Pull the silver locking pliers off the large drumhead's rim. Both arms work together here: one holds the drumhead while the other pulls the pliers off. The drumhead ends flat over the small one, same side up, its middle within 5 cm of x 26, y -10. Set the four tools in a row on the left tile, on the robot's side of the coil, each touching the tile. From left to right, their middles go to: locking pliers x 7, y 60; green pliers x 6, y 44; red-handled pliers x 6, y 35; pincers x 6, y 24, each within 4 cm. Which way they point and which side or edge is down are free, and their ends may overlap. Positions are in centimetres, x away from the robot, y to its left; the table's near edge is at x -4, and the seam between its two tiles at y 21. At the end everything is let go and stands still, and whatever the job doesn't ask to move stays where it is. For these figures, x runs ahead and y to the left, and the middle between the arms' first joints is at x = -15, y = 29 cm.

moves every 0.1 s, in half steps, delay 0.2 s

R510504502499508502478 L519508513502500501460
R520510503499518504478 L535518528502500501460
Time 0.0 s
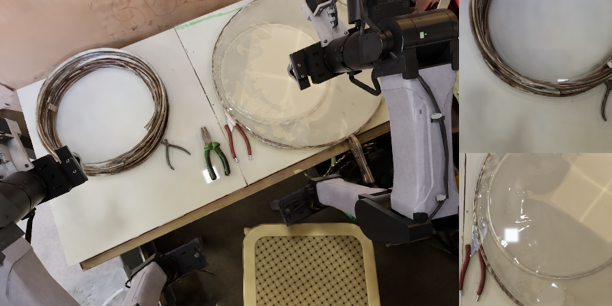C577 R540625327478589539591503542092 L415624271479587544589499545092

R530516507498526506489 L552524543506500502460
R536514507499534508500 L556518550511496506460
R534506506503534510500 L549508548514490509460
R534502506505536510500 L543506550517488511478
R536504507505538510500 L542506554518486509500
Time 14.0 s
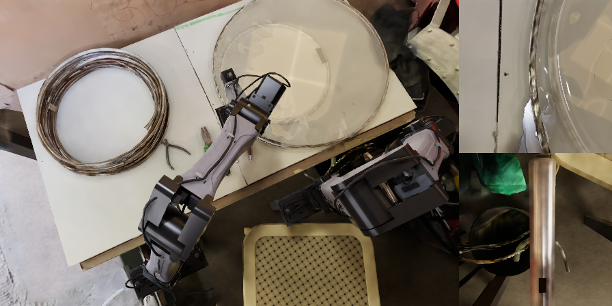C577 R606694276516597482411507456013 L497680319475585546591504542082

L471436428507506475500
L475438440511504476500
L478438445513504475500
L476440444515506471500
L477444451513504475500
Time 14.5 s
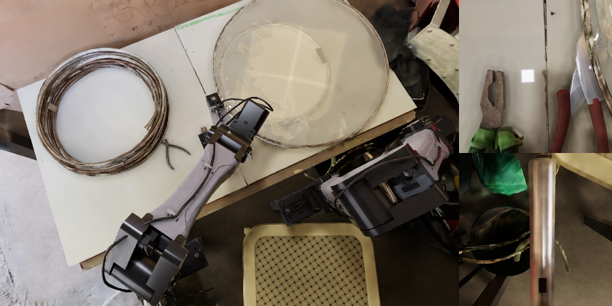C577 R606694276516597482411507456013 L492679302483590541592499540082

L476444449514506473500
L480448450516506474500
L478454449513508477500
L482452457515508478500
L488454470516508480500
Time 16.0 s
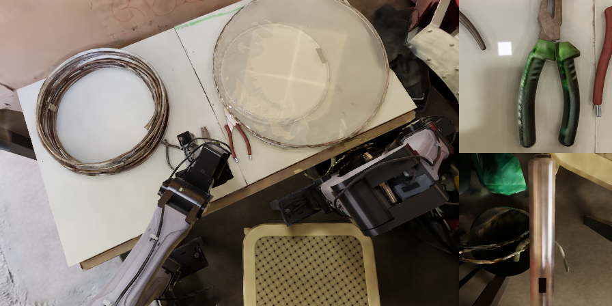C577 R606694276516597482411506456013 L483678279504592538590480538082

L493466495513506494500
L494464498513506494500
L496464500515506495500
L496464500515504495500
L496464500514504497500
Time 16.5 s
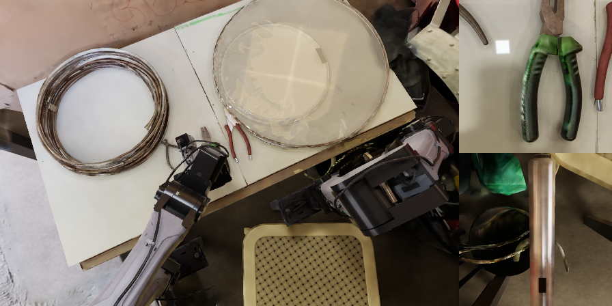C577 R606694276516597482411506456013 L482678278505592538590480537082

L497466501512504496500
L497476501510502497500
L497486501
L498494499
hold
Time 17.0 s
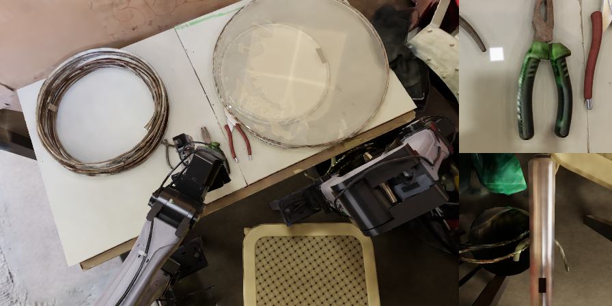C577 R606694276516597482411506456013 L482674278508590544591475534082

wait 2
R501486503505500498490 L502512507495500502500
R503472503508498495490 L503526514490500505500
R507446505517496489490 L510546525482502508500
R508424503523494485490 L518556539479502511500
R509408503527490484490 L524550549479502509500
R514396509530488481490 L529542555485502507500
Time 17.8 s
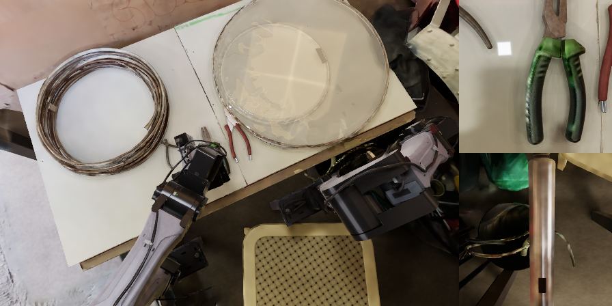C577 R607688276522597491411516457013 L481683279501595532592486537082

R512416513524488486490 L525526548490502503500
R512420515522486487490 L521526542492502504500
R509426516522486487490 L520526539492502504500
R512434515519488488490 L517522534493502502500
R515436516520490486490 L516522527493502502500
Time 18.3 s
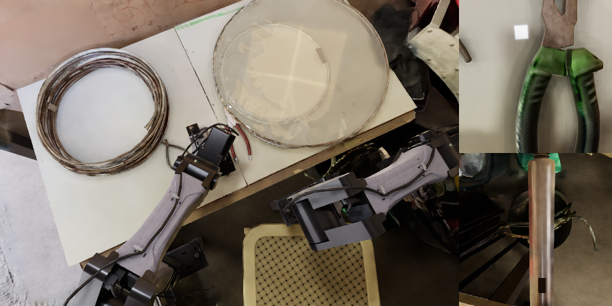C577 R607675276529596505414528457013 L484690285497597522593495537082

R517438517518490485490 L513520522493500502500
R517450517516492487490 L513524522493500502500
R517456517511492487490 L511528517492500504500
R518464515510492489490 L510520514495500502500
R519468513509494488490 L510518514495500502500
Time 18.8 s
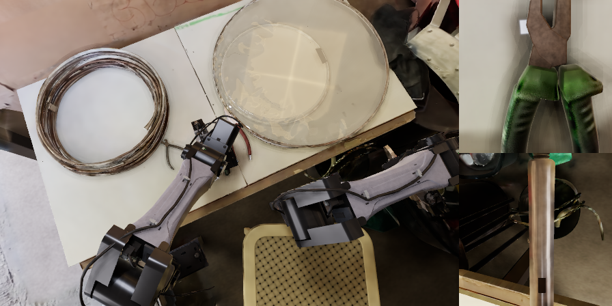C577 R607671276530595511416532457013 L485694287495598517593499537082

R520466514509496488490 L509520512495500502500
R520466514509496488490 L507522511493500502500
R519470513507496488490 L507522511493500502500
R512482509505498491490 L507524511492500504500
R509492505 L507524511492500504500
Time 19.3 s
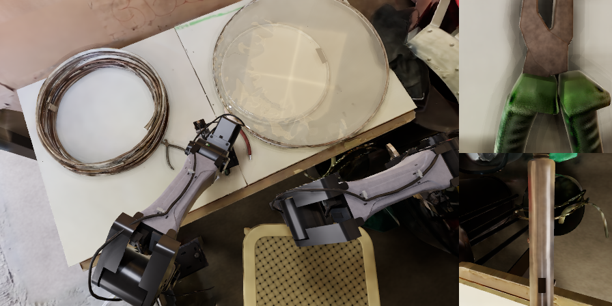C577 R608667277533593514418536456013 L485697288494599515593501536082

R508496503 L507516511
R508496503 L504516506
R508496503 L503516503
R508496501 L503516503
R506498500 L503516503
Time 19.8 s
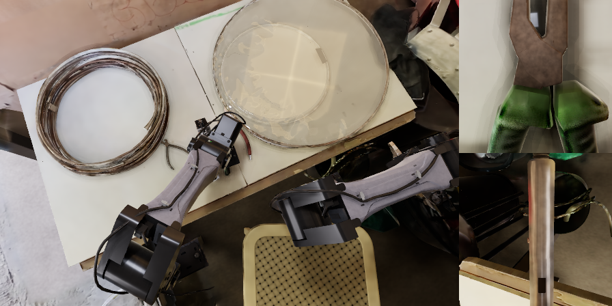C577 R609667278534593515418537456013 L486698288493599514593501536082

R504498500 L503516503
L502516501
L499516497
L500516496
L500516496
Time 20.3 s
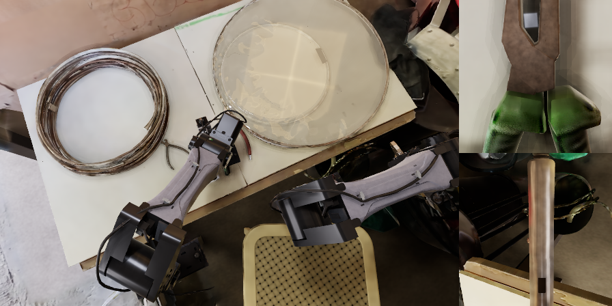C577 R609667278535592515418538457013 L486698289493599514593501536082

L498516495
L498516493
L498516493
L500508500499500502500
L502498505503500499500
L502498505503500499460
L500500504502500501460
L499500502502500501460
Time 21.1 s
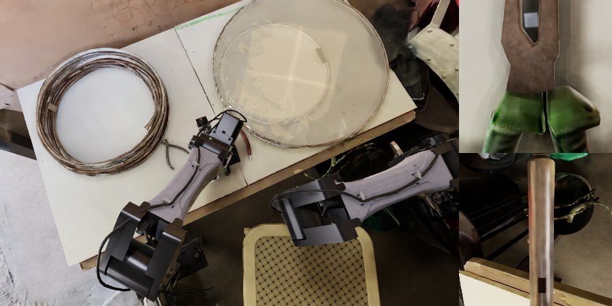C577 R609667278535592515418538457013 L487698290494599514593500536062

L499498502502500501460
L499498502502500501460
L499498502501500503460
L499482502505500498490
L499466502510500495490
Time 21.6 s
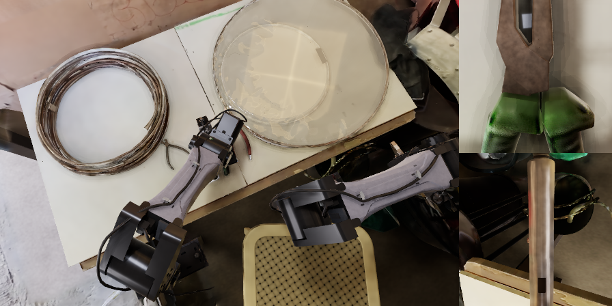C577 R609667278535592515418538457013 L487698290494599514593500536061

L500442504518500492490
L500418504525500490490
L502408507528500487490
L503412510528500489490
L500442504517500494490
L498464499510500497490
L497476497507500498490
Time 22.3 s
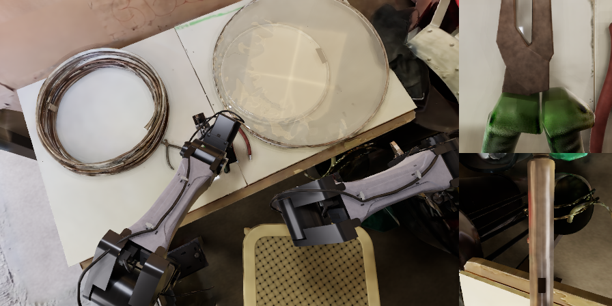C577 R609667278535592515418538457013 L487688291500597525593491536061

L497476497507500498490
L498474499507500498490
L497474501508500496490
L499474502508500496490
L499480502507500498490
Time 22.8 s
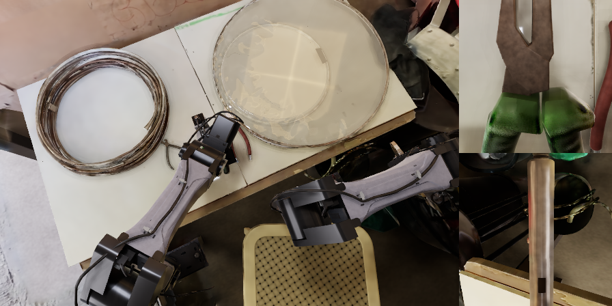C577 R609667278535592515418538457013 L487686290500597526593491536061

L498492499
hold
L498504499
hold
hold
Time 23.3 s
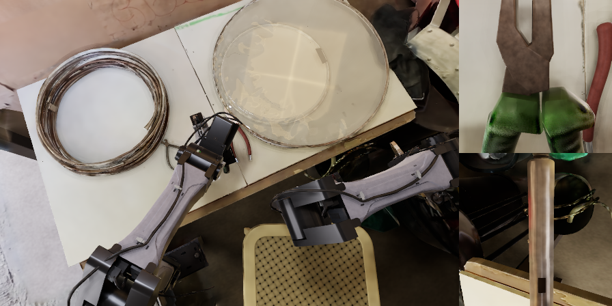C577 R609667278535592515418538457013 L487685290501596527593489536061

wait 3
L484498492504498501490
L466496481506498502490
R496500516497492501490 L444492467512496502490
R493500530497484503490 L431484466516494502490
R493500531497482503490 L444482479518496502490
R489504543493476506490 L446484484518496502490
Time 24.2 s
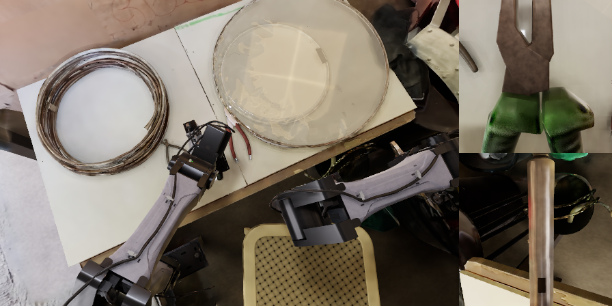C577 R609666280535592516420539454013 L479685283498596528592491537061

R483506553491470507490 L442486483518498502490
R483508551489470507490 L449490483516498502490
R483508551487470506490 L445486482518498502490
R482508555485468505490 L444486479518498502490
R485508546487472506490 L452490485516498502490
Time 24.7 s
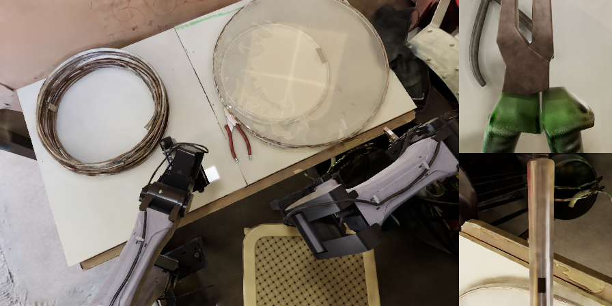C577 R607665292530593522432537437013 L466683275495593536591490540061

R485508548485468505490 L449488481516500502490
R483508551485466505490 L446490478516502504490
R481510546485468505490 L454494481512502502490
R477510551485464505490 L461502473506504500490
R473512556485460505490 L463512467501506498490
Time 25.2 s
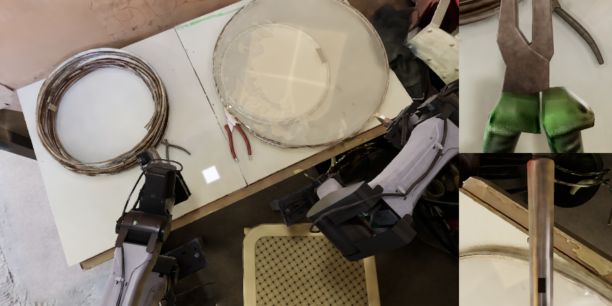C577 R605664303524594525446534423013 L454681269490589545589489543061

R461510567483452506490 L476538461489506496490
R448512566483450506490 L497554463479508494490
R433514554483450506490 L514552480476512491490
R420516543482452508490 L518544492478508490490
R435518521482464508490 L516526502486506491490
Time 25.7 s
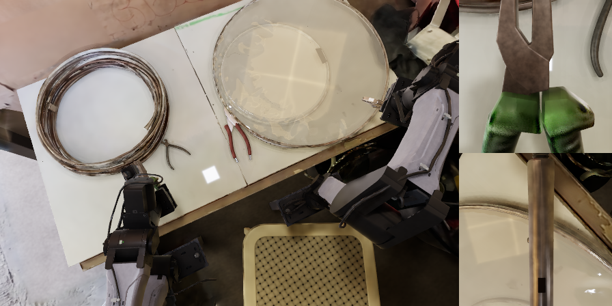C577 R598663318516595527471531409013 L447687261487591538589494545061

R431518513482468508490 L515522506488504491490
R424518510483466506490 L514520509486504491490
R420518509483466506490 L515520512486504491490
R417518506483466505490 L513516516488502491490
R415520501483468505490 L513510522491502490490
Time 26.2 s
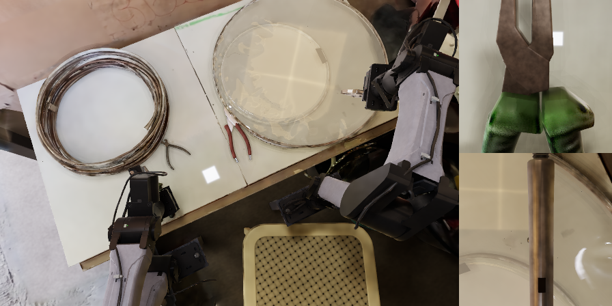C577 R585662325508596527495528404013 L447694258488597523590501544061

R413520500484468503490 L514506526491502490490
R411518493485468501490 L514504531495502490490
R411518487484468498490 L512502530497500490490
R416518484484470498490 L513502528497500490490
R421518477485472494490 L513498528502500490490
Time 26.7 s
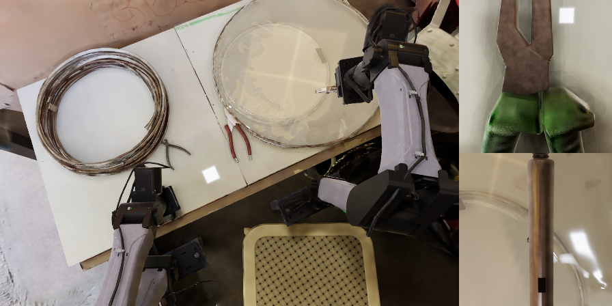C577 R567662329501596527520526406013 L447697257488599513590505543061

R423518472488474491490 L513498524503500491490
R428518469489476490490 L512498519503500491490
R429518461490476488490 L512498519503500491521
R433518456493476485490 L512498519503500491521
R438518454494478483490 L511498517503500492518
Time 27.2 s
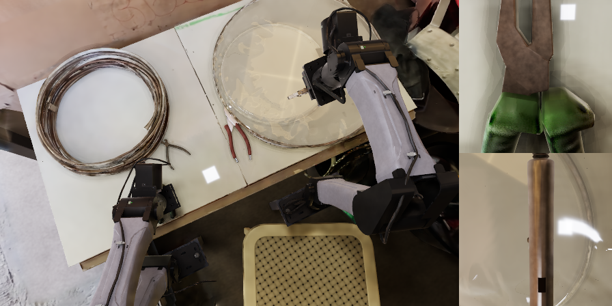C577 R547662328496596526545525415013 L448697259489599512590505543071

R440518450495480483490 L510494508507500494500
R443520447496480482490 L506490500510500497500
R447522448496480482490 L503484499513500499500
R447524447498480482490 L501478496519500501500
R449524447500482483490 L501478492522500499500
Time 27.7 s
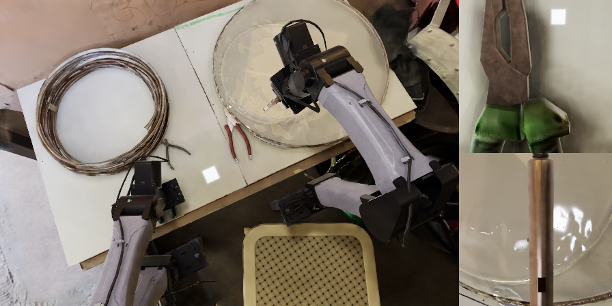C577 R531662323494596528563525427013 L449695262492598518590500543080

R450524450502482484490 L501480485521500501500
R450526450503484486490 L502482484521500501500
R449526454505484487490 L500482483521500501500
R449528458504484489490 L500486483519500501500
R448530457505484491490 L500486483521500501500
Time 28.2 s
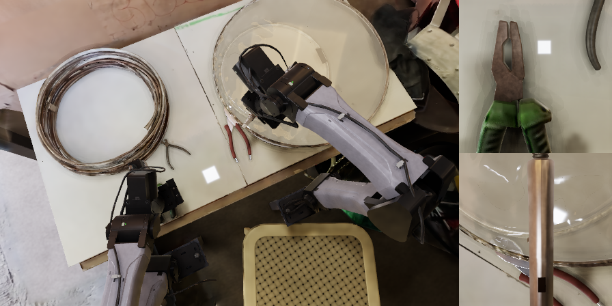C577 R515661313490595530577526442013 L449687264491592537590492542080

R447532459507486492490 L500486483521500501500
R444534460507486492490 L500486483521500501500
R444534460508486495490 L489478483518498502500
R442534460508486496490 L477474481514494503500
R444532460510486497490 L472472479510494502500
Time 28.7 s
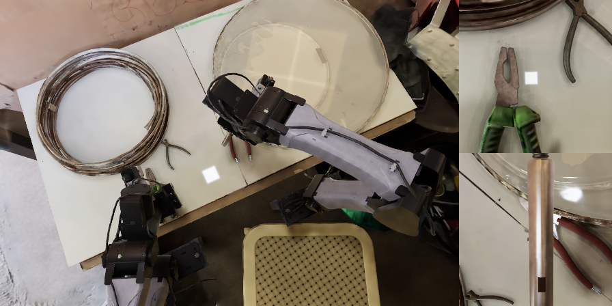C577 R500662304481593531585531458013 L449679264491582556590483540080

R442534460511486500490 L463468480501494503500
R440534461513486500490 L457460484497494503500
R439532463512488502490 L454456487493494502500
R437534462511488504490 L452458487489494500500
R435534461511488504490 L451460484485494499500
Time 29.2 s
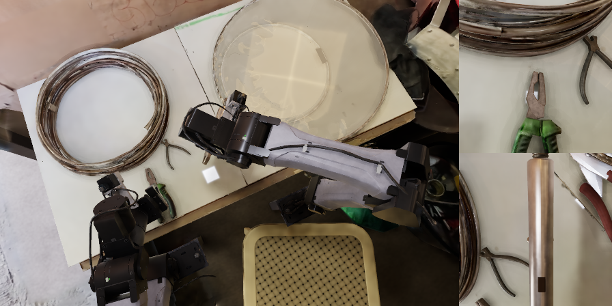C577 R484663292469590531589539476013 L437669262481579559585483550080

R435532461511488506490 L451460484485494499500
R433530461510488508490 L451458484485494499500
R429526461511488510490 L451458484484494498500
R429524461510488512490 L451458484484494498500
R423522459510486514490 L451458484484492498500
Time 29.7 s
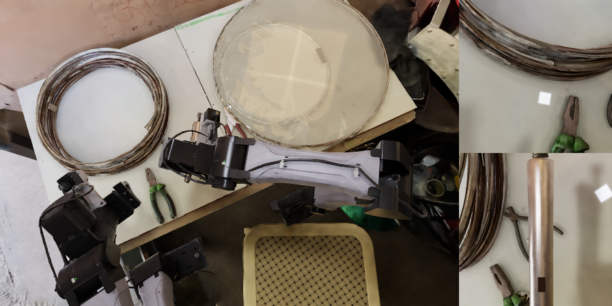C577 R472666283460587528589544488013 L424659261475582552579487559080

R419520460509486516490 L451460482484492498500
R419518460509486516490 L452460480484490496500
R414514456508484518490 L450458479486490497500
R411508452508482520490 L450460479484488496500
R409504452507482522490 L452462480484488496500
